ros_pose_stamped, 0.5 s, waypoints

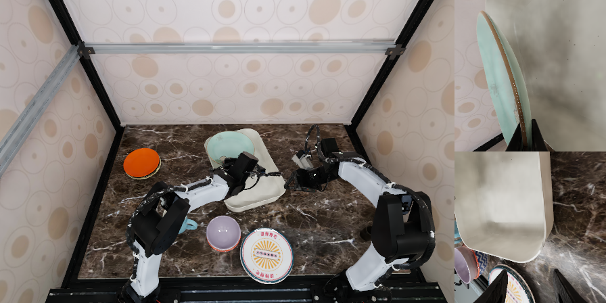R 340 -179 113, 14 57 -81, 17 -82 -55, 48. L 436 34 119, 81 3 -59, -59 1 -81, 8. Camera -116 67 894, 62 -2 -78, -2 -100 1
right_pose: {position: {x: 0.3401, y: -0.1793, z: 0.1134}, orientation: {x: -0.950, y: -0.060, z: -0.093, w: 0.293}}
right_gripper: {position: 0.0476}
left_pose: {position: {x: 0.4363, y: 0.0336, z: 0.1187}, orientation: {x: -0.633, y: 0.626, z: -0.310, w: 0.334}}
left_gripper: {position: 0.0080}

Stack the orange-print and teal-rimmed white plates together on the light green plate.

right_pose: {position: {x: 0.2674, y: -0.1896, z: 0.1060}, orientation: {x: -0.923, y: -0.039, z: -0.069, w: 0.376}}
right_gripper: {position: 0.0475}
left_pose: {position: {x: 0.4388, y: 0.0223, z: 0.1247}, orientation: {x: -0.627, y: 0.624, z: -0.327, w: 0.332}}
left_gripper: {position: 0.0000}
